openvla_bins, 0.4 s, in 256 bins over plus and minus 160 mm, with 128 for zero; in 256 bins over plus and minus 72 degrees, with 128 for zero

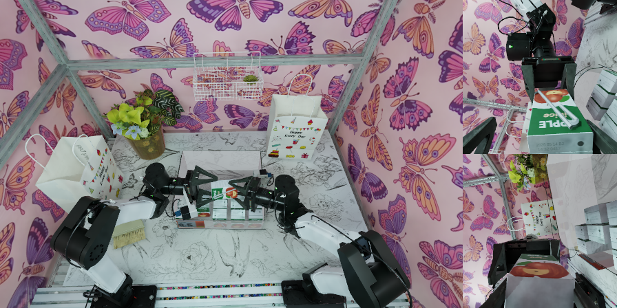R 4 116 805, -92 -21 33, 6 77 64, 51. L -54 111 783, 100 4 -8, 2 73 68, 90. Camera 919, -1 -62 -78

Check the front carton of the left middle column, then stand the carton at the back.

128 128 128 141 134 126 111 96 128 128 126 127 127 255
